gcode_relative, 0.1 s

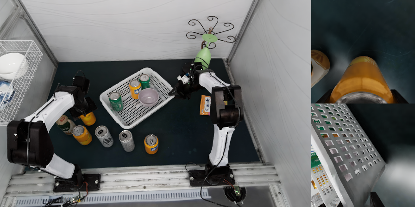R 414 -153 90, 10 73 -68, -15 -66 -73, 21. L 317 297 97, 22 17 -96, 53 -85 -3, 66. Camera -151 -40 892, 54 -2 -84, -4 -100 0

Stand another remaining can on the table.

T1 G91 G1 X0.0 Y0.0 Z0.0 A0.0 B0.0 C0.0 S0.0
T2 G91 G1 X-0.1 Y0.0 Z-2.8 A0.0 B0.0 C0.0 S50.4
